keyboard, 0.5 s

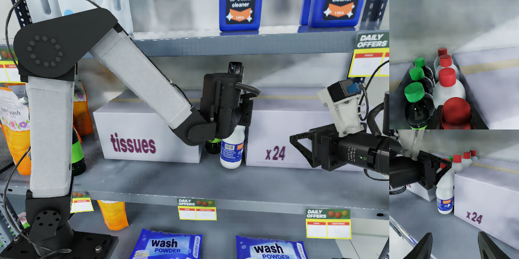R 222 225 412, -42 22 88, 90 -1 43, 56. L 107 204 584, 34 7 94, 94 4 -34, 30. Camera 410, -2 43 90, 100 4 0

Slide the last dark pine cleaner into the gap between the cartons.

L> a5 r9 s10 z24
